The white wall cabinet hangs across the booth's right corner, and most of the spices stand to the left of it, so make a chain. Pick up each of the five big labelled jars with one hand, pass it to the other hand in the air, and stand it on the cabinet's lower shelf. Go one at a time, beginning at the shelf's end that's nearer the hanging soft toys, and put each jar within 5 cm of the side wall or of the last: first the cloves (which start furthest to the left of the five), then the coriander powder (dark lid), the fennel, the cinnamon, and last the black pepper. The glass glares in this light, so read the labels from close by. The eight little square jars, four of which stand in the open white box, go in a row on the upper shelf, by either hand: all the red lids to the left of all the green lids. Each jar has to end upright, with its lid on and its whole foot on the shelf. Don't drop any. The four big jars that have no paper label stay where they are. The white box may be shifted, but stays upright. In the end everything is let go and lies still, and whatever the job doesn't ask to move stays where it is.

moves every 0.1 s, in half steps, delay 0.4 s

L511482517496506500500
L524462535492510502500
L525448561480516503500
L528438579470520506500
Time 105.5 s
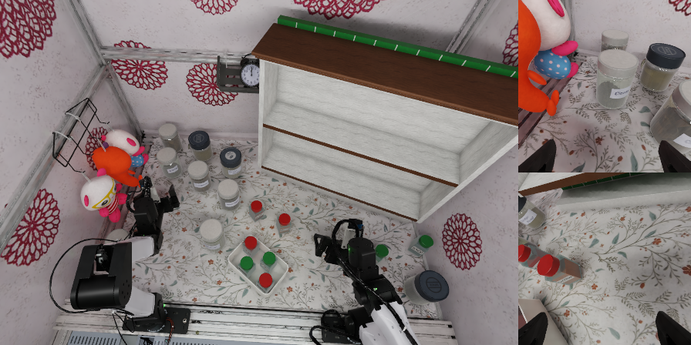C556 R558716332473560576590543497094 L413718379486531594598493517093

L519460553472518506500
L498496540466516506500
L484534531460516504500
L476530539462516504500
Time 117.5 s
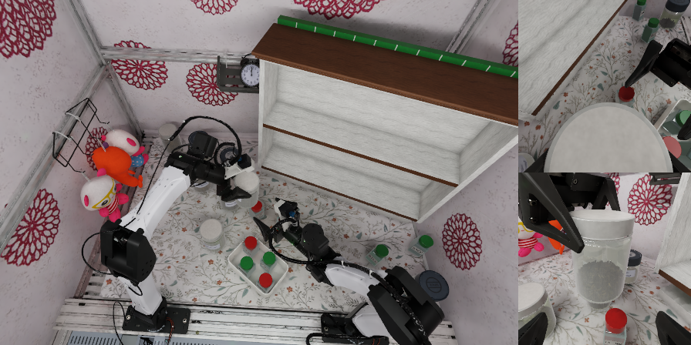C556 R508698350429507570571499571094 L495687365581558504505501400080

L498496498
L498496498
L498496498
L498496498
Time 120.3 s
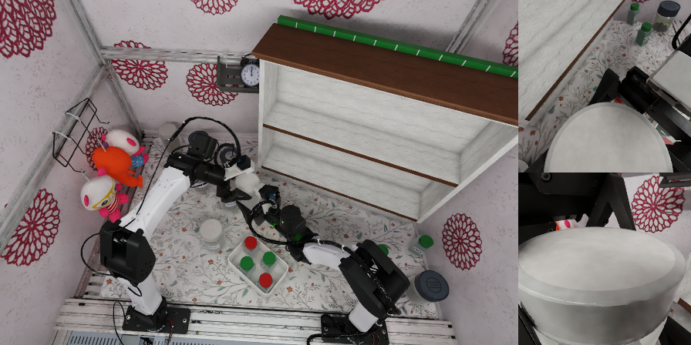C556 R493697363429505570570499571094 L495686363582557502503500400080

R496514502
R498506500
hold
R500496502
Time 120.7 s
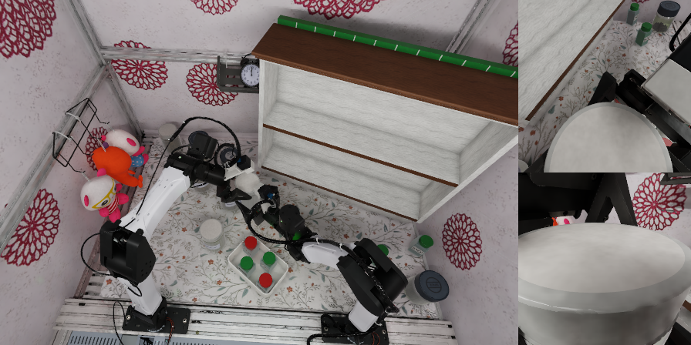C556 R493698364429507570570499571094 L495686363582557502503500400080

hold
hold
hold
R500500500502502500473
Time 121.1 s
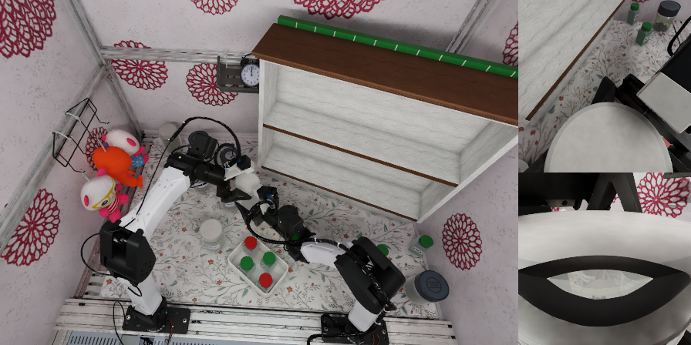C556 R492699364429507570570500571094 L495687363582557502503500400080

R500500500502502500473
R502500500500502500485
R504500502500502498488
R504500502500502498488
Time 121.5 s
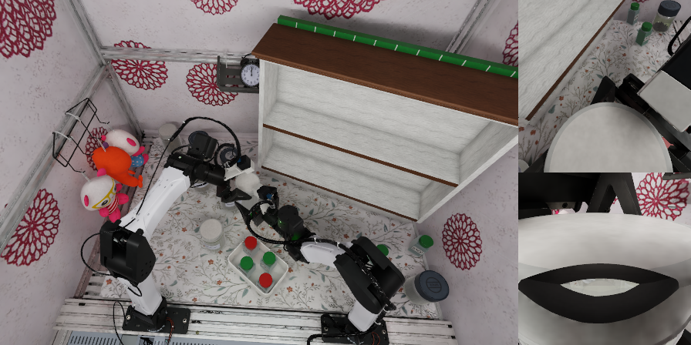C556 R492699364429506570570500571082 L495687363582557502503500400080

R502500502500502498488
hold
hold
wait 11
L502500500500500500514
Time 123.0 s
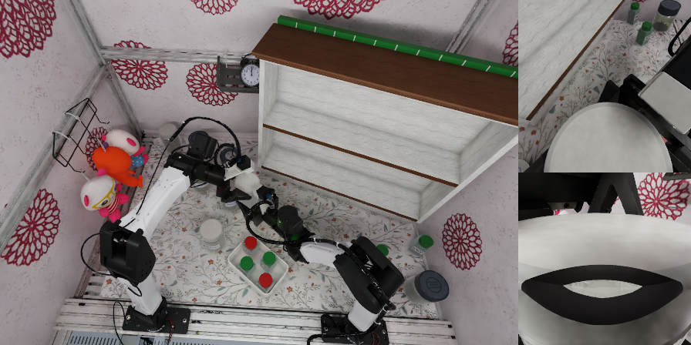C556 R492699364429507570570500571079 L495687363582557502503500400080

L502500500500500500514
L500500500500500500511
R496488494504494506490
R494482492506492508490
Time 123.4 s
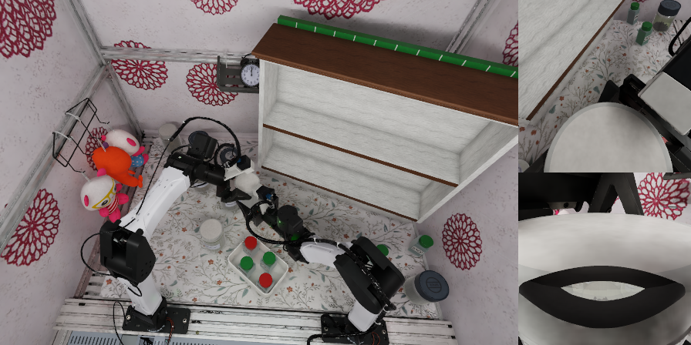C556 R492699364429507570571500571079 L495687363582557502503500400081

R492482492506492508490
R491484490506492506490 L484474507504498498500
R494488492504494506490 L469450512510496497500
R496494494 L465440512512498495500
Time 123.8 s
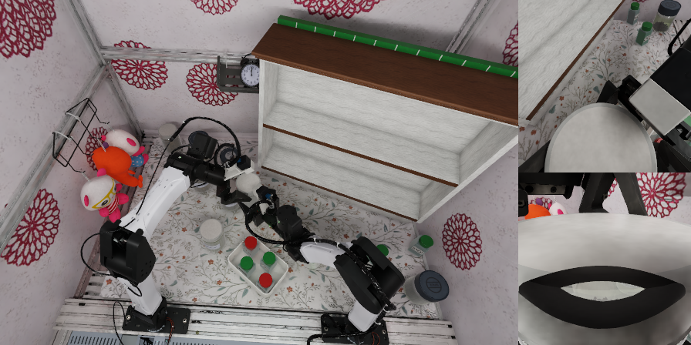C556 R493701365432510572573499569079 L495687363582557502503500400092

R498500496 L444440505510498497500
R500506498 L431446492
R500512498 L438454493
R520518501496506496490 L431462492504496504500
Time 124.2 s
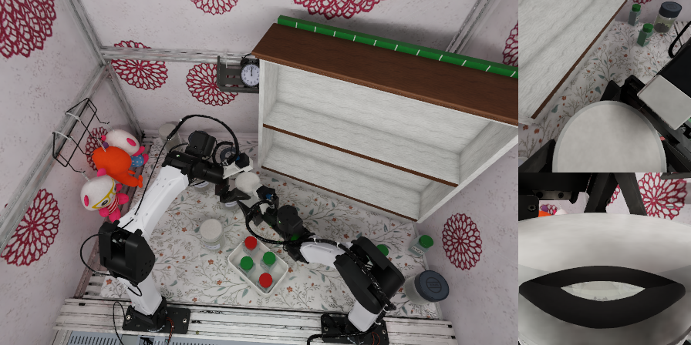C556 R492698364430506571571499570079 L493682365582556505505502400092

R540522502496512496490 L429472490500490508500
R546518503498514498490 L431478490500488508500
R561498511502524502490 L430500502497478510500
R571478518506534504490 L435520514495472512500
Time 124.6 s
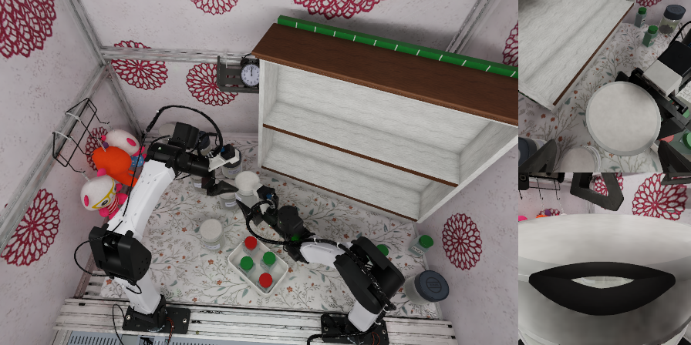C556 R492700363429507570571500571079 L482676366582557509509504400092

R571468514506542506490 L444540533493462512500
R569468510506546506490 L451552555493456512500
R563478509504550504490 L468560570495454512500
R560488507500550502490 L482562579497454512500
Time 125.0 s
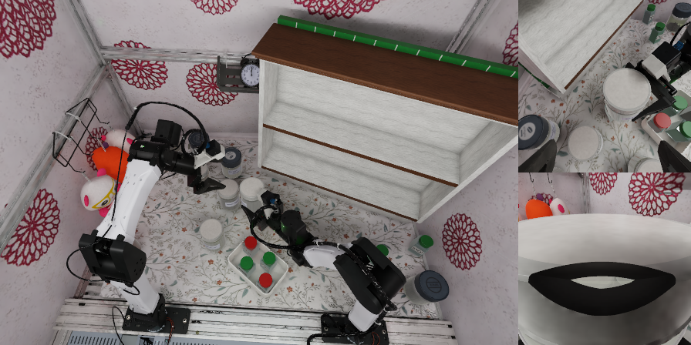C556 R498705362434511574575500567079 L473674367579559516517504402092

R546492505500542500490 L490550567499464510500
R543472514502544504490 L490548575499460510500
R539452520504548508490 L491556583497458510500
R531454518504540508490 L490556569496464508500
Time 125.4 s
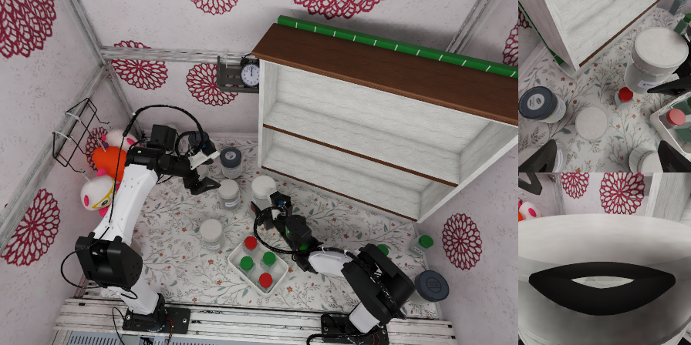C556 R507703363451509587587498549079 L467683374570565529539499408092

R533460524502544506490 L488560579494460508500
R540478530500548504490 L489552587498456508500
R533490524498540502490 L492538575500464508500
R538494534496542500490 L495536582502460508500
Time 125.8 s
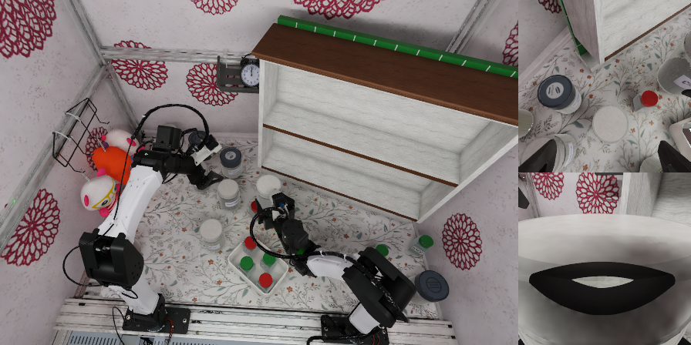C556 R510700364465507593593498536079 L467687382563568538552500414092

R545498544494546498490 L495530592502456506500
R538498538494540498490 L497518580504464506500
R538498542494538498490 L497532580502464506500
R541502546494538496490 L496542574498464506500
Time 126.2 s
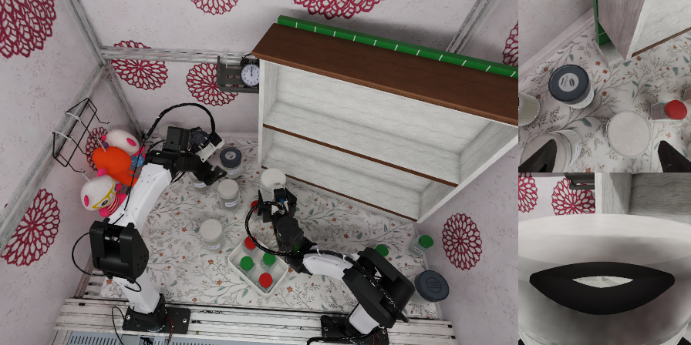C556 R514696367481504598598500519079 L467694390553571545565499424092

R539502550494538496490 L498546576498464506500
R534506538494530496490 L497538558500472506500
R528510528494522496490 L494538544500478504500
R521512525494518496490 L494532538500482504500
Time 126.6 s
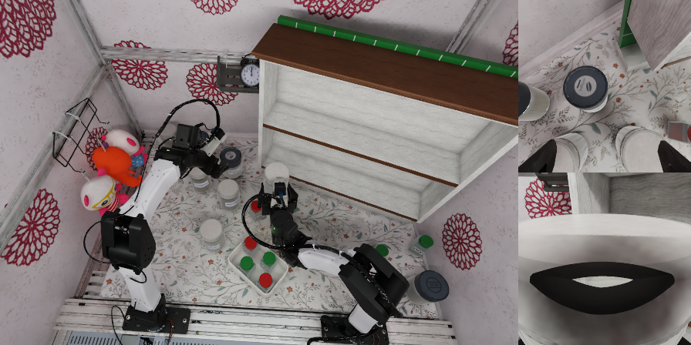C556 R516694373496504600600501504079 L468698399544573552576500435092

R518510527494516496490 L496532538502484504500
R516510527494514496490 L498536536500488504500
R515508523496512496490 L500532530500490504500
R515508521496512498490 L500526530502492504500
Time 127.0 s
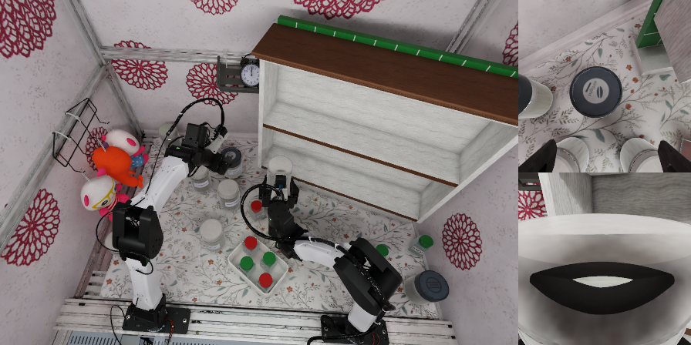C556 R519694377505505600600500495079 L468704405537575554583499444092

R515508519496512498490 L500522528502492504500
R513506519496510498490 L500522528502492504500
R515506519496510498490 L500524528502492504500
R513506517496510496490 L499522524502492504500
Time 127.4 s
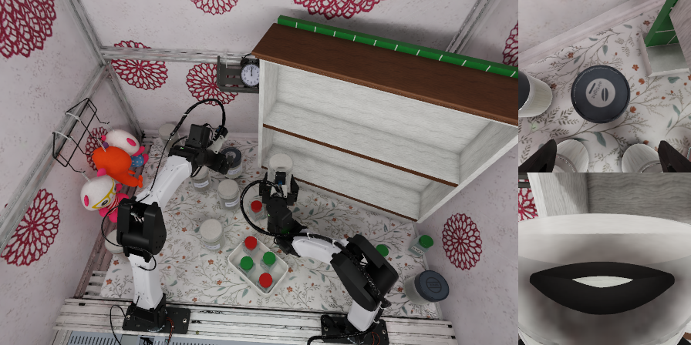C556 R520694380507505600600500493079 L468708407535577554585499447092

R511508513496510496490 L497518522504494504500
R511508509496508496490 L499512520504496504500
R511508509496508496490 L497510520504496504500
R510506507496508496490 L497510518504496504500
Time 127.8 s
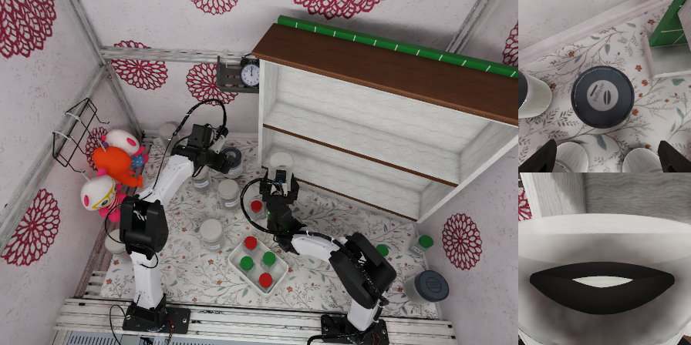C556 R520694382509505600600500491079 L469711408534578553586498449092

R510506507496508496490 L497512518504496504500
R510506507496508498490 L499512514
R508506506498506498490 L499506510
R506504502 L500500506
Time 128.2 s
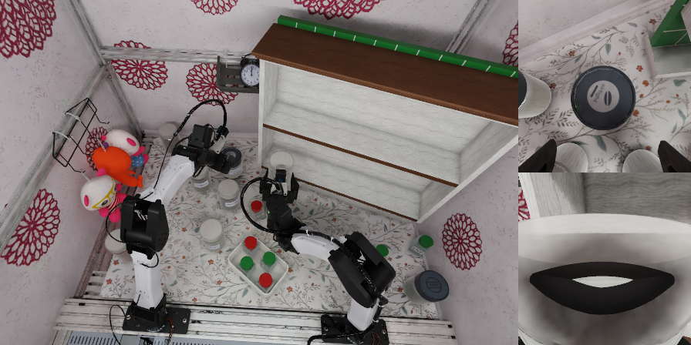C556 R520694382509505599600500491079 L469711409533577554586499449092

L500496502
hold
hold
hold
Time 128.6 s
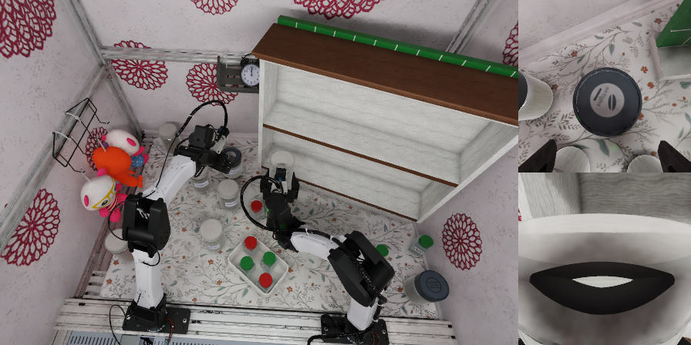C556 R522695383512506599599499488079 L468712410532577555587500450092

hold
R497500518500496502490 L504508506
R494504536500494502490 L509516512
R497510562500494502490 L515530521
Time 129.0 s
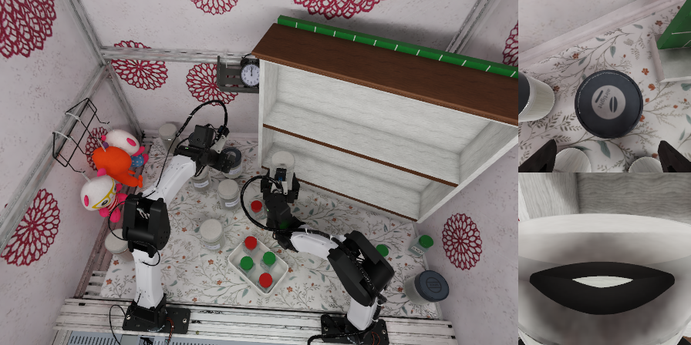C556 R522695384513506599599499487079 L469712411532577556587501450092

R498520576498494500490 L518542527
R498522574498492498490 L516542527
R498522572498492498490 L514538527
R496518564500490498490 L511528525
R491514559500490498490 L511520523
R491512549500492498490 L509518520
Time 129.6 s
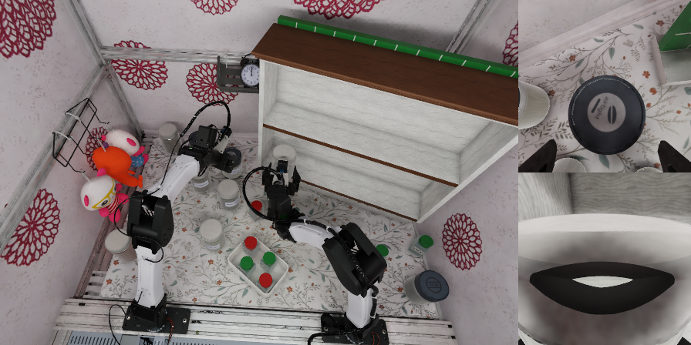C556 R524697394514507599599500486079 L471718414532577555586500450092

R488506531500492498490 L505514514
R489506525500492498490 L505514512
R491510523498492496490 L505516510
R493512524498494496490 L505516512
